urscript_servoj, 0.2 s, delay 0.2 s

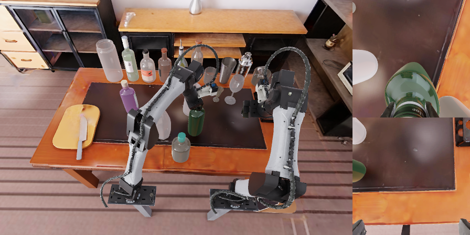R joints -12 77 98 -85 -5 -10, 271 -273 312, 45 0 -89, -1 -100 -1, 93. L joints -33 118 125 -77 17 37, 360 -57 227, 11 -41 -90, -95 -30 2, 30. Camera -178 32 910, 57 2 -82, 4 -100 1
servoj([-0.2114, 1.3407, 1.7062, -1.4783, -0.0944, -0.1785]) # right
rq_move(0) # right
servoj([-0.5684, 2.0640, 2.1774, -1.3520, 0.2974, 0.6435]) # left
rq_move(173) # left

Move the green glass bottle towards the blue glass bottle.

servoj([-0.4756, 1.9343, 2.1330, -1.2225, 0.1896, 0.3367]) # left
rq_move(255) # left
